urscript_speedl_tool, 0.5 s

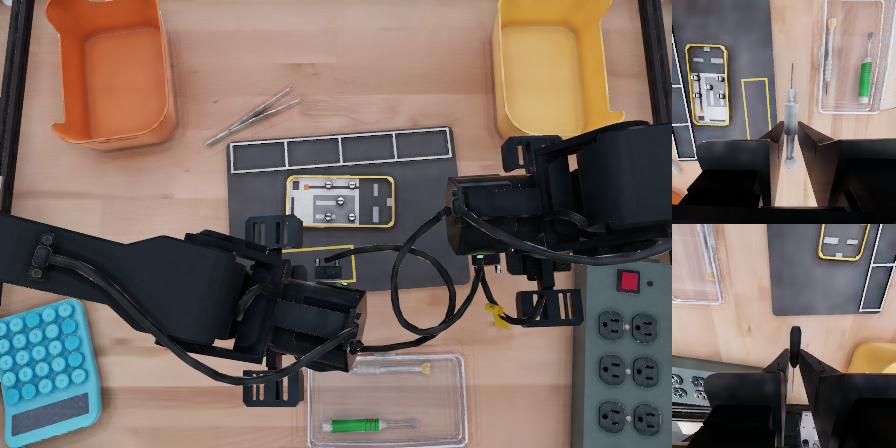R 191 591 96, 1 100 1, -4 -1 100, 11. L -50 614 23, 21 98 0, 2 0 -100, 14. Camera 699, -1 98 19, 100 1 0

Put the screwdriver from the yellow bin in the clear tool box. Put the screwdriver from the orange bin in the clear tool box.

speedl(in_tool([0.007, -0.020, 0.004, 0.00, 0.00, 0.01]), a=5) # right
rq_move(255) # right
speedl(in_tool([0.113, 0.164, 0.065, 0.00, 0.04, 0.02]), a=5) # left
rq_move(255) # left
